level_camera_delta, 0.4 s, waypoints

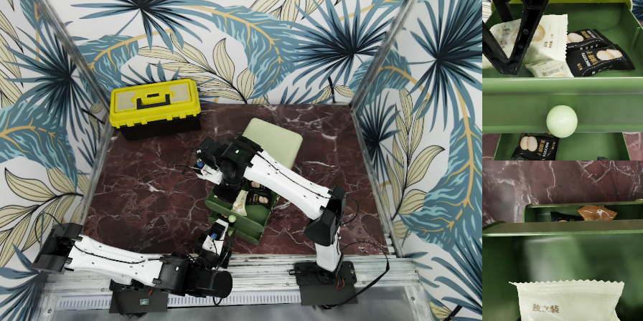R -31 742 316, -12 99 2, 46 4 89, 37. L -39 774 212, 40 35 84, 90 0 -43, 44. Camera 962, 1 86 51, 100 -1 0

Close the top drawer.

R542448482514499523496 L508500518500499500501
